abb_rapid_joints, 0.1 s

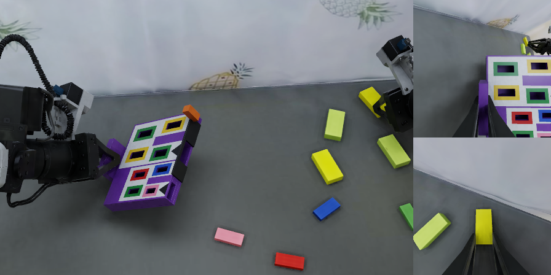R joints -12 107 52 1 -23 -28, 422 -328 24, 60 28 -75, 41 -91 -2, 27. L joints -11 91 36 1 35 -14, 319 152 57, 38 -65 -66, -29 -76 58, 12. Camera -183 35 808, 58 -4 -81, -7 -100 0
T_ROB_R: MoveAbsJ [-11.5,107.4,51.7,0.6,-23.3,-28.3], vmax, fine, tool0;
T_ROB_R: g_MoveTo 27.3;
T_ROB_L: MoveAbsJ [-10.7,91.2,36.5,1.4,34.7,-13.6], vmax, fine, tool0;
T_ROB_L: g_MoveTo 12.0;

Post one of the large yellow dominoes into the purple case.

T_ROB_R: MoveAbsJ [-11.6,109.7,51.6,2.6,-23.9,-29.2], vmax, fine, tool0;
T_ROB_R: g_MoveTo 0.0;
T_ROB_L: g_MoveTo 0.0;
